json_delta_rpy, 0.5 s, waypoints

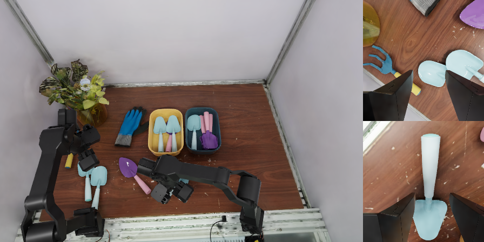R 142 2 76, 7 -6 -100, 62 78 0, 40. L 268 338 175, 30 4 -95, -80 -53 -27, 37. Camera -111 -21 967, 53 -3 -84, -3 -100 1

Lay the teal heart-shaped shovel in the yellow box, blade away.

{"right": {"position": {"x": 0.6, "y": -0.8, "z": -55.1}, "rotation": {"roll": 0.0, "pitch": 0.2, "yaw": -0.3}}, "left": {"position": {"x": 0.1, "y": 0.1, "z": 0.2}}}
